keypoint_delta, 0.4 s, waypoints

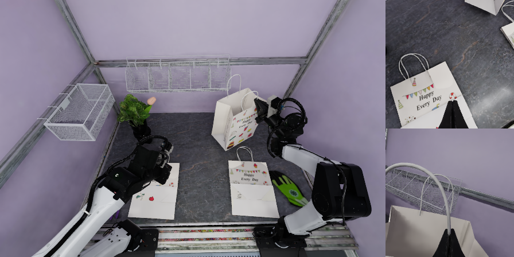R 285 451 535, -49 -28 83, 87 -26 43, 2. L -112 594 285, 31 77 56, 88 0 -48, 0. Camera 793, 0 77 64, 100 0 0

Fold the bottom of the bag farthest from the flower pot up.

R390451459529561526523564520 L516534474517486507519486509
